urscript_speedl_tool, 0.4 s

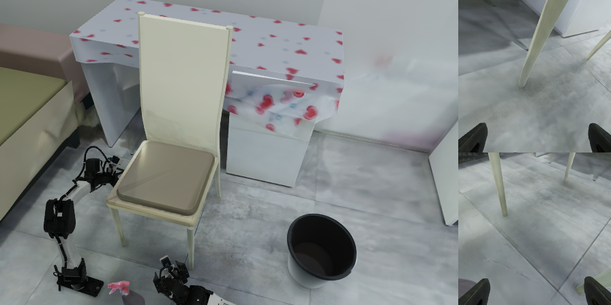R -189 1248 499, -46 42 78, 85 -3 52, 87. L -463 1255 985, 74 43 52, 65 -23 -72, 94. Camera 1453, 4 73 68, 100 -5 0

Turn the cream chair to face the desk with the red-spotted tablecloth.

speedl(in_tool([0.039, 0.153, 0.008, -0.91, 0.19, 0.44]), a=5) # right
rq_move(17) # right
speedl(in_tool([-0.013, -0.059, 0.126, -0.40, 0.57, 0.40]), a=5) # left
rq_move(0) # left
